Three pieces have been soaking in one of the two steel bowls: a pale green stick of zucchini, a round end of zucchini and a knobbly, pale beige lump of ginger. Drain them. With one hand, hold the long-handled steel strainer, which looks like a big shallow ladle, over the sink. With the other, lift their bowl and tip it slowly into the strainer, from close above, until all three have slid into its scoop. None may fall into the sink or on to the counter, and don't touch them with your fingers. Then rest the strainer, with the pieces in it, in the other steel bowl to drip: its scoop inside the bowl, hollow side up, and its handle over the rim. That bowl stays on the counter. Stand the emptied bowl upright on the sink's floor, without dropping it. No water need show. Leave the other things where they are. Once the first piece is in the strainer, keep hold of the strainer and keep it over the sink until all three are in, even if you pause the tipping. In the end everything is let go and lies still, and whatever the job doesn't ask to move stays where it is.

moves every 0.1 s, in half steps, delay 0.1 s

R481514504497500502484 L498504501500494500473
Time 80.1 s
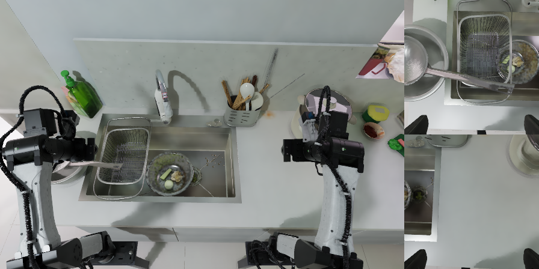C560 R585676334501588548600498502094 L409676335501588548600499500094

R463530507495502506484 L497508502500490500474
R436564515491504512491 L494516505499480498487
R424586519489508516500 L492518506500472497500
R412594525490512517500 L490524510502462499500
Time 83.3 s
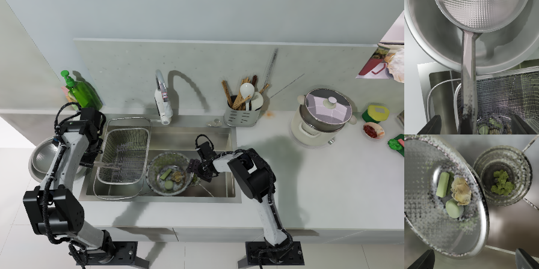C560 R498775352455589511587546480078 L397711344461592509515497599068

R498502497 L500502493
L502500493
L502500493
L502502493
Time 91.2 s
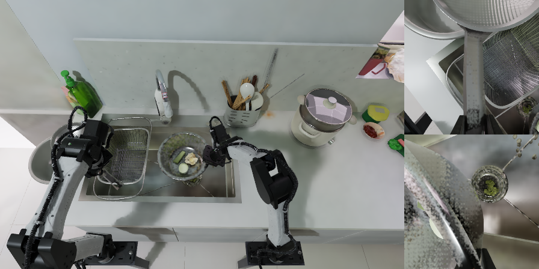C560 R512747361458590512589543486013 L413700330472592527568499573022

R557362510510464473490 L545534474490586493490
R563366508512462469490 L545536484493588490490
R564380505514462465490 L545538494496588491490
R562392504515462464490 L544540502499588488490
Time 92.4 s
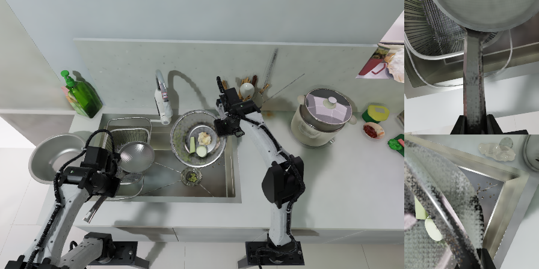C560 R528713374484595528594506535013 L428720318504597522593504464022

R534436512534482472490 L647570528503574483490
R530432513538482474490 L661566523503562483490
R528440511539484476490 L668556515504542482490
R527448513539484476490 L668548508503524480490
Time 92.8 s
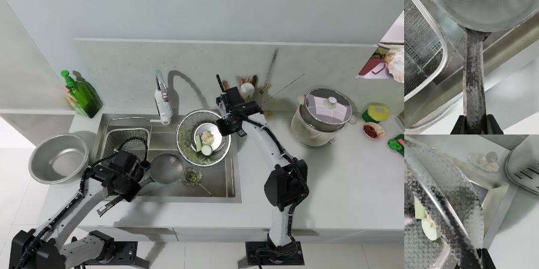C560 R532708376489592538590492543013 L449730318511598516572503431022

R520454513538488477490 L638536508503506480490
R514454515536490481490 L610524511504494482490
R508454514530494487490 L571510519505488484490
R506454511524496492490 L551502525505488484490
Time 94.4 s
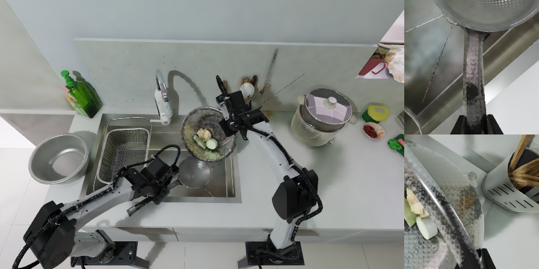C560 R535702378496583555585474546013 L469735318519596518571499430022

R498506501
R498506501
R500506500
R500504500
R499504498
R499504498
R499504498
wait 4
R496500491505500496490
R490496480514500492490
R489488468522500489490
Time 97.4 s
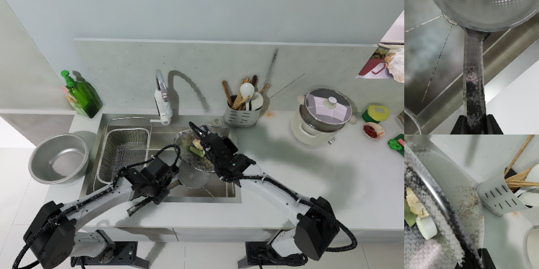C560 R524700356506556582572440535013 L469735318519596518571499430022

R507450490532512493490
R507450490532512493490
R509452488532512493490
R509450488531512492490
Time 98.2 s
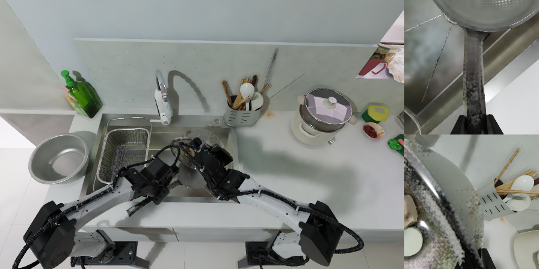C560 R520698349509541591566430525013 L469735318519597518571499430022

R512454486531514495490
R514456485531514495490
R513456488529514496490
R517456493526516498490
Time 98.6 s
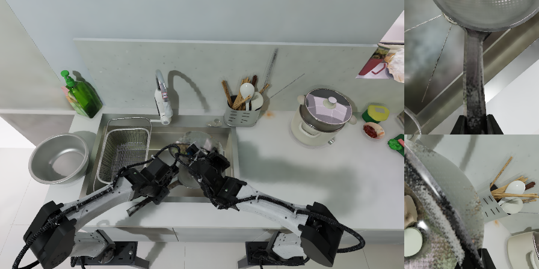C560 R518697346509533594563425520013 L469735318519597518571499430022

R522456499520516500490
R524458502518516501490
R524462502516514501490
R522464503514514502490
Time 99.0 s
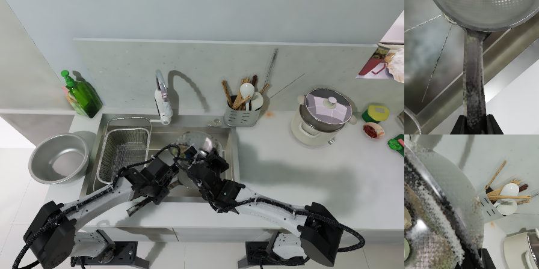C560 R517696345510529595563424516013 L469735318519597518571499430022

R521468502511514502490
R518474501510512500490
R514484502506508498490
R507492502 L504498505
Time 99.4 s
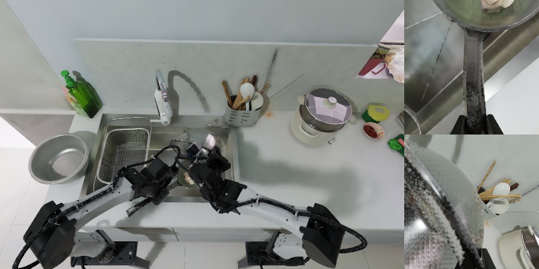C560 R520692346514524596565425509013 L468736318518597517571499430022

R503496500 L504498505
L504498505
L504498505
L504498505
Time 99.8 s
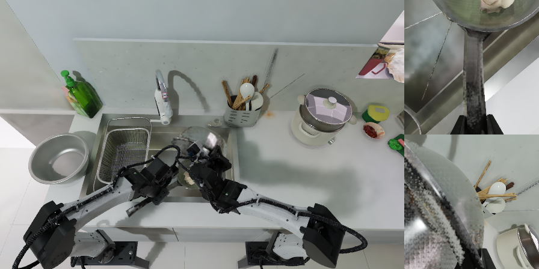C560 R520692346516524596565424508013 L468736318518597517571499430022

L505500504
L505498504
L504498505
L504498505
L504500505
L505500504
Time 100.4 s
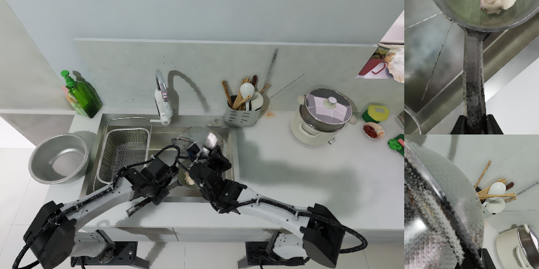C560 R520692346516524596564424508013 L469736318519597517571499430022

L502500503
hold
hold
hold
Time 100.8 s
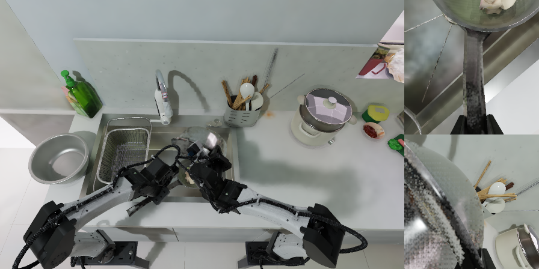C560 R520692346516524596564424508013 L469735318519596518571499430022

hold
R504500509492500506490 L480500500
R511496519483502510490 L462500499
R519496533468504521490 L429498498
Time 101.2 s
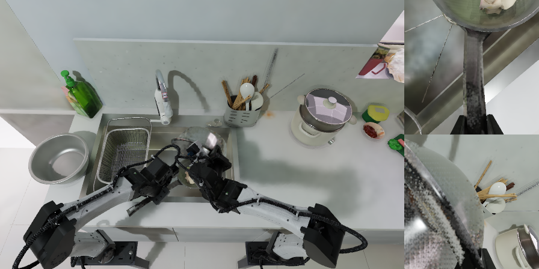C560 R520690346515526595565424511013 L468735319519596518571499430022

R528504541456508525490 L405492493498498501490
R529526543443510530490 L388480490497498500490
R524556539428510531490 L382474485493500500490
R515586531419510532490 L382468478487500500490
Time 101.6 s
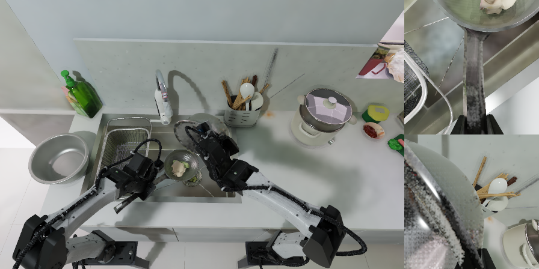C560 R526681356515544588578440517013 L451731324517595526577503437022

R511600519415510536490 L389462470484500499490
R504606505415512540490 L402448468485496496490
R498606497418514543490 L417428475490494493490
R490610490420518547490 L428416476493488490490
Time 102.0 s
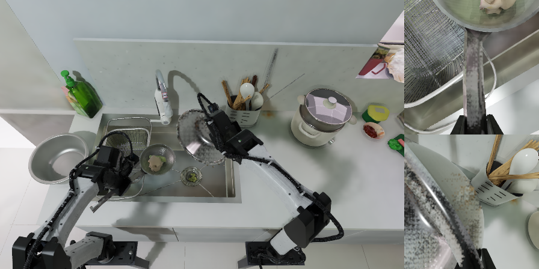C560 R530689363509573567589464527013 L430725325512596525584504446022

R484612485422520550490 L434416472490484490490
R475618479425524553490 L441422464489480488490
R467622472427526556490 L445426459488474487490
R452630466430528560490 L447436455486470485490
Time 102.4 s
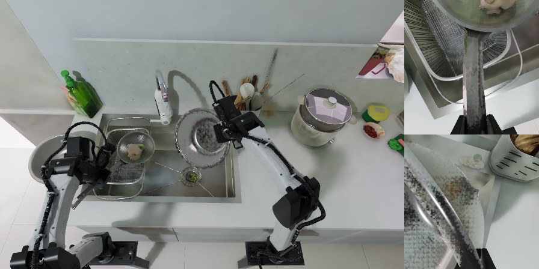C560 R530700364497590543597493522013 L415711327507595530592506460022

R443638463434532562490 L448442454486466485490
R431658457438534561490 L448456454487464482490
R422680456441534561490 L448466454487464482490
R417690462452532556490 L444478454489462481490
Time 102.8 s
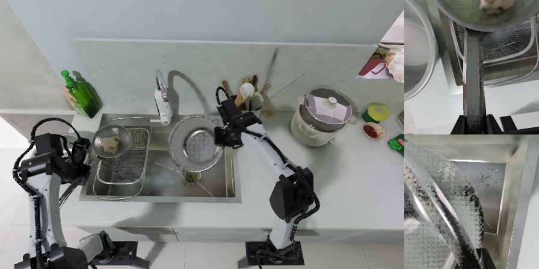C560 R524718359479595521598521503013 L401701323500595531598506483022

R416684470462530553490 L443484457490464480490
R417678479473524545490 L441494461493466480490
R419672485481518539490 L441500464496468481490
R419672485487510532490 L441508467499470481490
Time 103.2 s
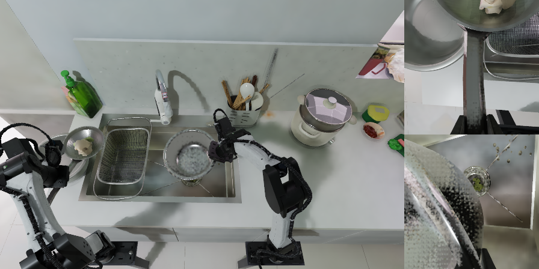C560 R517744357467593513592535484013 L385699318494596528600504508022

R421676481489506528490 L440512470500472483490
R427668479489502523490 L446516478502478486490
R433658477491500519490 L448516486505482486490
R444626474492498516490 L459512495507488490490
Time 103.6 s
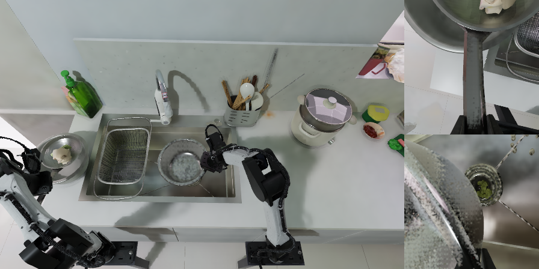C560 R508768357462591513589540481013 L373702311493597524597501526022

R454600472492498513490 L467508502508492491490
R470566473491498512490 L486500511510498493490
R481544474491498512490 L498496514510502493490
R488534474490498510490 L506494515510504493490
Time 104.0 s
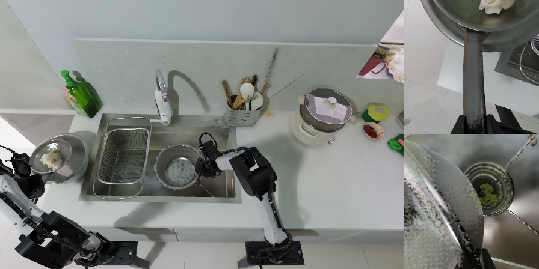C560 R503777357459590515588543481013 L368704310492597523595501531022

R491534472489496508490 L510494513510504493490
R495536466488496507490 L510494513508504491490
R495538464486496505490 L511494512508504491490
R498534464486496505490 L510496510508504491490
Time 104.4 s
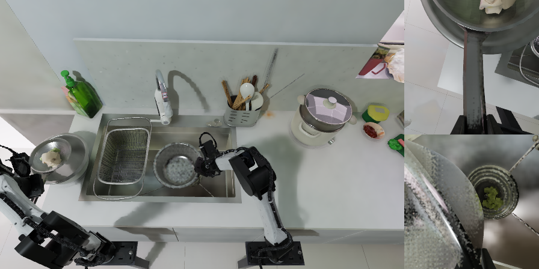C560 R502778358458589515587545481013 L368704311492596525595500530022

R501526467488496504490 L509500506504502492490
R499516476491496502490 L508502501502502493490
R498506487 L507502500
R498500494 L508500497
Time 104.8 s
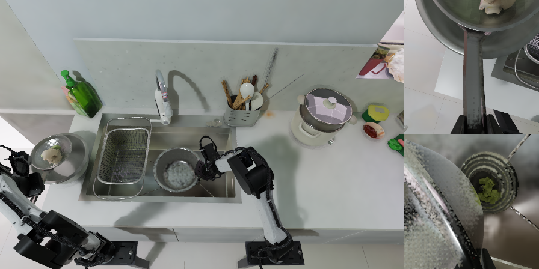C560 R502781354456589510587545480013 L368703312495596528596497529022

L506502495
L505502494
L505502494
L504500495
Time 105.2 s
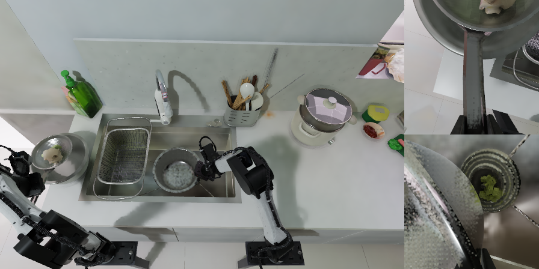C560 R502781353456589510587545480013 L369703312495596528596496529022

L503500498
hold
hold
hold
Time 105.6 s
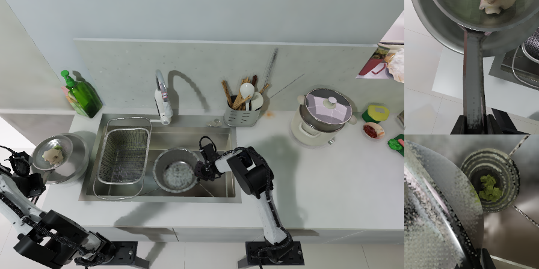C560 R502781353456589510587545480013 L369703312496596528596495529022

hold
R491506502 L499506506493500500490
R481512501 L497512510486500498490
R468520501 L495520516478500497490
R459526505 L496528518469498495490
R456522518 L496534515466496498490
R456518528507504502490 L494536509467494499490
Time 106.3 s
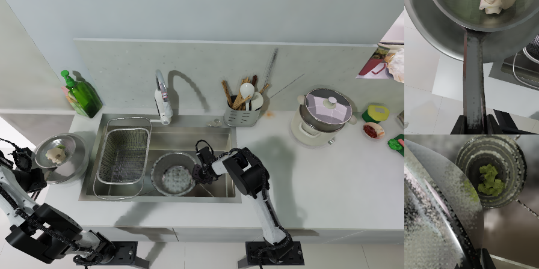C560 R498786349457590505588543480013 L368706317500598520596495526022

R462516533510504503490 L494542505470494500490
R468520534510504503490 L494548505473494500490
R475520531510504500490 L494550502477494502490
R480520530510504500490 L494550502484494505490
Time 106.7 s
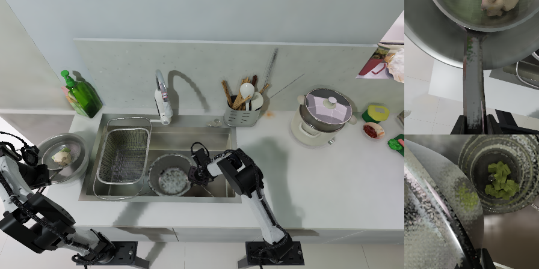C560 R494790350456590505588544479013 L368713319503600509596495527022

R484512529510504500490 L493544498488494507490
R486510528508504501490 L495542496489496506490
R491506524507504500490 L493534498490498507490
R494506522507504500490 L493528498492498506490
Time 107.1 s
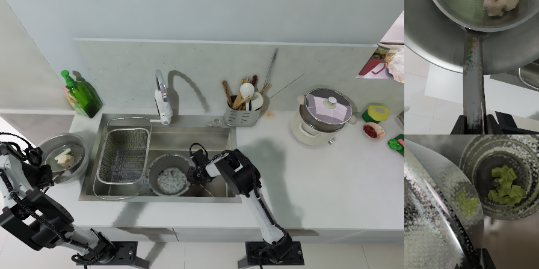C560 R492792351455589507587545480013 L368716319503600507596495529022

R495504521506502498540 L495524496492498506538
R497504520506502498540 L495522494491498504538
R497502517506502498540 L497520492491498504529
R502504513503504498519 L500520490488498504500
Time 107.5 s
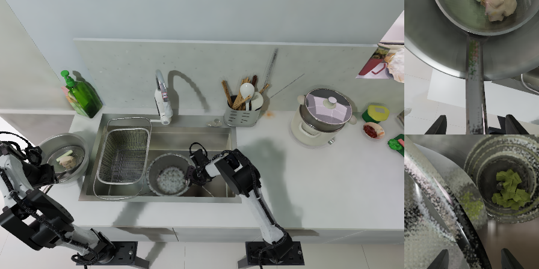C560 R491791352454588508586547480057 L367716321501600509596497529059

R513488508502502496513 L502500486487498502500
R522470503 L503480483487498502500
R532432499501502494500 L503452483494498505500
R536394495 L505432479496498505500
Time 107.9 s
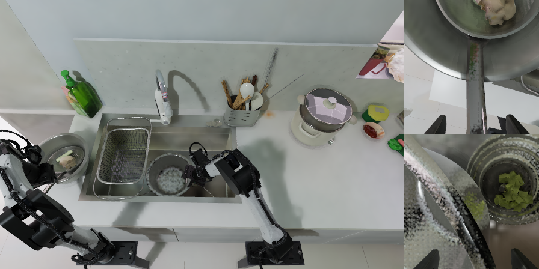C560 R492790351454589508586546480070 L366712322498599511596499529059

R531356502 L511438474502498509500
R528340507 L514444472510498513500
R529350496500500493500 L517444473519498519500
R534366485494500489500 L515444476528498521500
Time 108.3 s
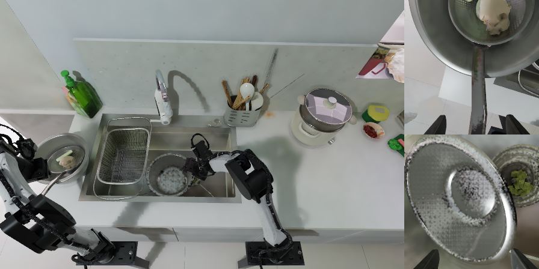C560 R492766354452587513585550482070 L366702322491598518596504529059

R533394483492500489500 L509458481527498520500
R530406490493500490500 L500470493526500518500
R527436493496500491500 L496486501517500513500
R525460494497500492500 L492498503509500508500
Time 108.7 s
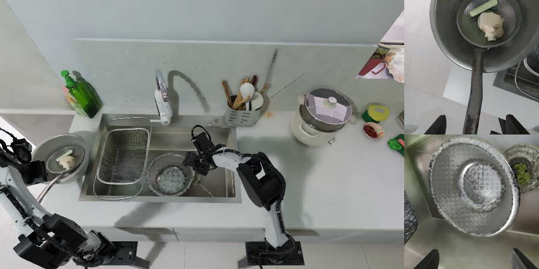C560 R494753353453588511586548480070 L368695319483594531595507531059

R522474496498500494500 L493504500
R519476499 L493506498
R517474503 L495506496
R515474504 L496504495
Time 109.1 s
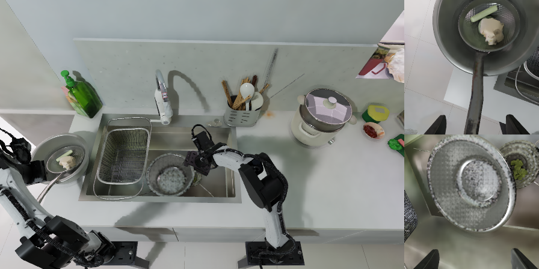C560 R495753351455589509586546479070 L368695320482593532595508531059

R512476506 L496502495
R508480507 L498498497
R504488505 L496498498
R502498503
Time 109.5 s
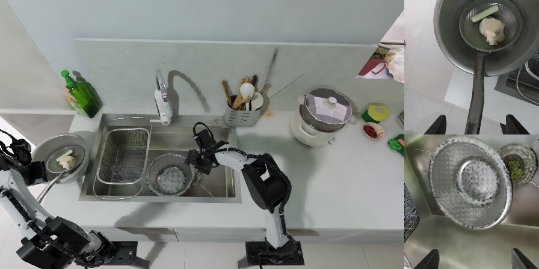C560 R496749352455589509586546480070 L367695320481592533595509531059

hold
hold
hold
hold
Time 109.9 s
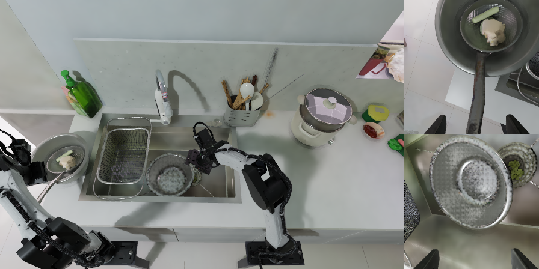C560 R496749352455589509587546480070 L367695320480592533595509531059

hold
hold
hold
hold
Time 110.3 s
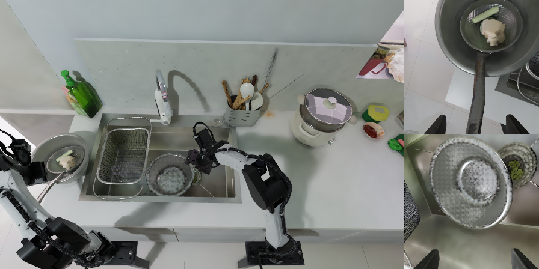C560 R496749352455589509587546480070 L367695320480592533595509531059

hold
hold
hold
hold
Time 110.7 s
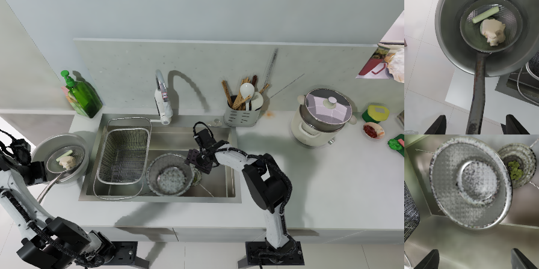C560 R496749352455589509587546480070 L367695320480592533595509531059

hold
hold
hold
hold
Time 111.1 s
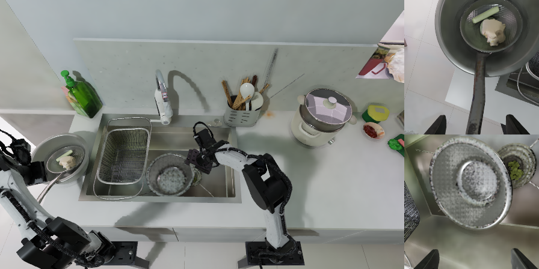C560 R496749352455589509587546480070 L367695320480592533595509531059

done
